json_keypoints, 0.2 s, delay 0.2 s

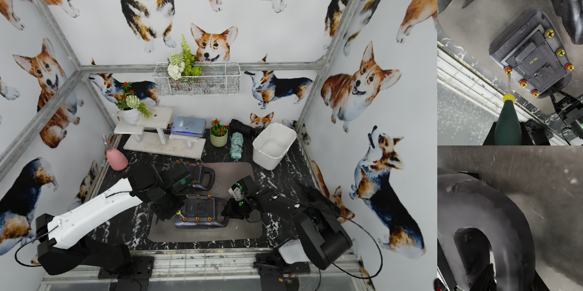R 185 -91 39, -3 66 -75, 0 -75 -66, 32. L 137 90 222, 8 -10 -99, 71 -69 13, 19. Camera -127 -58 880, 65 -1 -76, -2 -100 -1
{"right": {"points": [188.2, -171.0, 128.6, 185.1, -71.9, 56.1, 185.3, -110.8, 21.6]}, "left": {"points": [127.9, 102.7, 340.9, 151.0, 76.8, 224.4, 123.4, 103.5, 219.4]}}

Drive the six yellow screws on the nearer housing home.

{"right": {"points": [188.3, -171.0, 128.7, 185.2, -83.9, 45.6, 185.3, -98.8, 32.3]}, "left": {"points": [125.4, 98.6, 339.3, 141.5, 80.1, 221.4, 127.4, 94.2, 218.9]}}
